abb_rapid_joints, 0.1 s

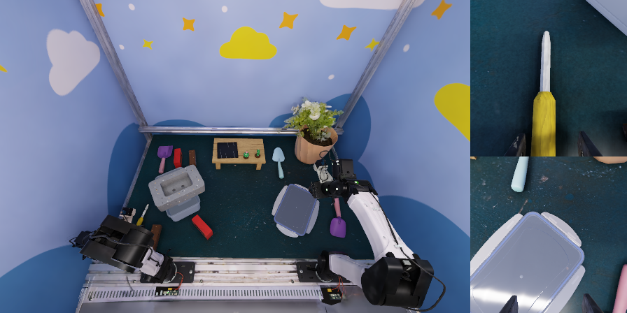R joints -4 67 56 -50 -7 -12, 287 -302 163, 49 8 -87, 17 -99 1, 48. L joints 73 84 31 -29 44 80, 171 472 22, 68 -12 -72, -15 -99 3, 40. Camera -121 65 880, 63 -2 -78, -1 -100 2
T_ROB_R: MoveAbsJ [-3.7,67.0,55.8,-49.8,-7.4,-12.2], vmax, fine, tool0;
T_ROB_R: g_MoveTo 47.7;
T_ROB_L: MoveAbsJ [73.4,84.3,30.6,-28.8,44.1,79.9], vmax, fine, tool0;
T_ROB_L: g_MoveTo 39.9;

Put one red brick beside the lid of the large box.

T_ROB_R: g_MoveTo 47.6;
T_ROB_L: MoveAbsJ [73.5,83.6,31.1,-30.1,43.9,80.2], vmax, fine, tool0;
T_ROB_L: g_MoveTo 40.2;
